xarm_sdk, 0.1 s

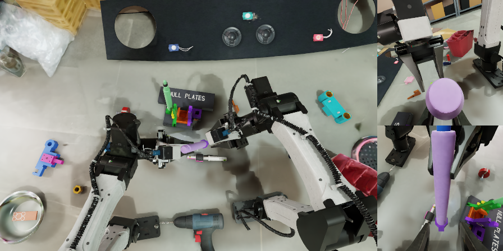R 231 -76 215, -5 78 -62, 96 20 17, 38. L 210 -4 241, -8 -98 -16, -95 13 -30, 22. Camera 87 17 829, 30 -5 -95, -15 -99 0
right.set_servo_cartesian([230.6, -76.2, 214.6, 164.4, -49.9, 113.9])
right.set_gripper_position(345)
left.set_servo_cartesian([210.3, -4.4, 240.8, -118.3, -70.1, -158.1])
left.set_gripper_position(196)

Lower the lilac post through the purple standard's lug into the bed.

right.set_servo_cartesian([234.0, -60.3, 198.5, 164.0, -49.7, 113.1])
right.set_gripper_position(344)
left.set_gripper_position(0)
